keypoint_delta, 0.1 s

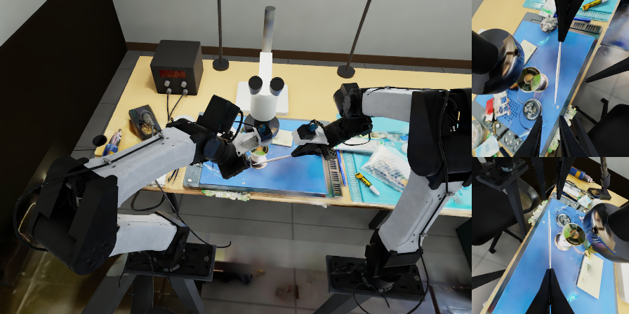R 164 634 502, -75 65 -4, -26 -24 94, 2. L 23 620 465, 48 81 35, 35 19 -92, 26. Camera 722, 0 79 61, 100 0 0

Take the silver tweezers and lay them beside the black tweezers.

R500500500499499504501501496 L515498502526483491532477502
